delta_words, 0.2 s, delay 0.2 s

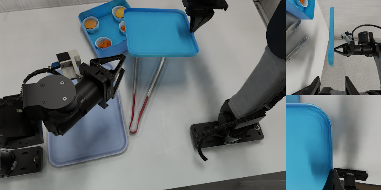R 139 437 392, -12 98 -17, 98 14 11, 2. L -51 397 246, 59 21 78, 12 -98 17, 42. Camera 597, 0 92 40, 100 0 0

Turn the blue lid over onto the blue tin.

R right 0 tipaway 0 close 2 L right 7 down 4 away 16 tipaway 1 cw 1 tipright 1 close 1
